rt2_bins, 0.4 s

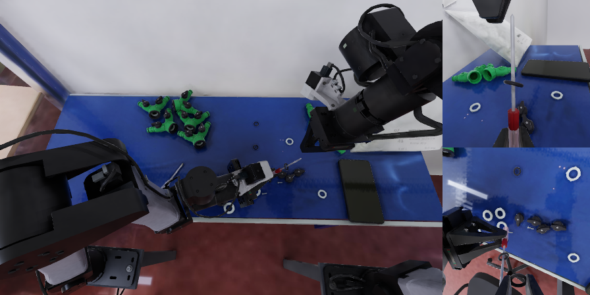R 250 -149 170, -1 35 -94, 28 -90 -33, 14. L 219 -89 78, 38 -91 -13, -92 -37 -13, 10. Camera 58 0 549, 43 6 -90, 7 -100 -4

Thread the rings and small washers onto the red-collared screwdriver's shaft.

0 128 128 128 127 128 129 232 128 128 128 128 128 128 255
